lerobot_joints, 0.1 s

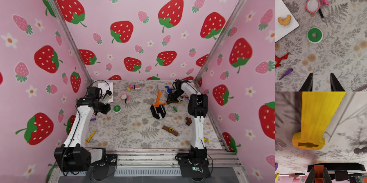R joints 2 140 119 -75 -29 76, 443 -212 31, -12 49 -86, -97 -23 0, 13. L joints 2 73 71 -64 14 25, 287 275 203, 40 -22 -89, -45 -89 2, 29. Camera -118 62 886, 63 0 -78, -1 -100 -1
{"right_j1.pos": 2.1, "right_j2.pos": 140.2, "right_j3.pos": 118.7, "right_j4.pos": -75.4, "right_j5.pos": -29.5, "right_j6.pos": 76.5, "right_grip.pos": 14, "left_j1.pos": 1.8, "left_j2.pos": 73.3, "left_j3.pos": 71.2, "left_j4.pos": -64.3, "left_j5.pos": 13.6, "left_j6.pos": 25.3, "left_grip.pos": 31}

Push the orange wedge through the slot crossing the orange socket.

{"right_j1.pos": 2.1, "right_j2.pos": 139.7, "right_j3.pos": 118.6, "right_j4.pos": -75.3, "right_j5.pos": -29.6, "right_j6.pos": 76.4, "right_grip.pos": 0, "left_j1.pos": 1.8, "left_j2.pos": 73.3, "left_j3.pos": 71.2, "left_j4.pos": -64.3, "left_j5.pos": 13.6, "left_j6.pos": 25.3, "left_grip.pos": 31}
